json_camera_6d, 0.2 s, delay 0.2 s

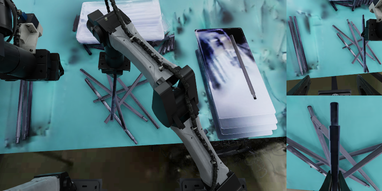R -100 -73 724, -10 43 90, 99 4 9, 12. L -249 -61 514, 3 6 100, 100 -1 -3, 79. Camera 709, 1 -43 -90
{"right": {"position": [-0.100, -0.073, 0.724], "rotation": [0.000, -0.901, 0.435, 0.995, 0.045, 0.094], "gripper": 0.012}, "left": {"position": [-0.249, -0.061, 0.514], "rotation": [-0.009, -0.998, 0.061, 0.999, -0.011, -0.034], "gripper": 0.079}}

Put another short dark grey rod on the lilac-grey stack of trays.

{"right": {"position": [0.045, -0.120, 0.698], "rotation": [-0.034, -0.909, 0.415, 0.997, -0.005, 0.072], "gripper": 0.000}, "left": {"position": [-0.180, -0.034, 0.622], "rotation": [-0.237, -0.908, 0.346, 0.971, -0.222, 0.084], "gripper": 0.042}}
